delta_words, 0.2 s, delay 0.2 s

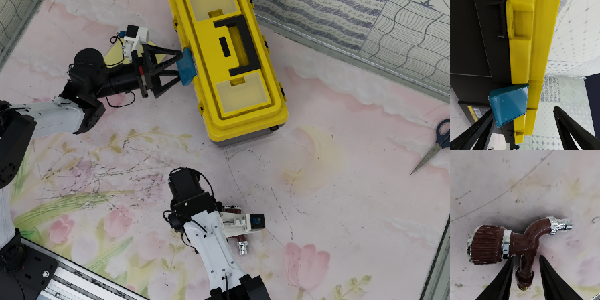R -23 1179 124, 17 99 -2, 9 -3 -100, 39. L -106 1046 463, 96 5 27, 4 -100 6, 87. Camera 1199, 0 97 26, 100 0 0

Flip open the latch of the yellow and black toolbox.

R right 1 down 2 tipaway 0 close 1 L left 12 up 24 near 4 tipaway 2 tipright 2
